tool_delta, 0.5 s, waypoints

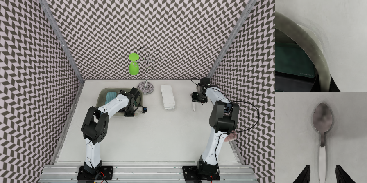R 453 839 596, 7 95 31, 98 -1 -19, 43. L -55 832 472, 3 99 13, -2 13 -99, 9. Camera 897, 0 77 63, 100 0 0

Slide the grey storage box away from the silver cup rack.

R500500500500500500499 L591546477503500498491
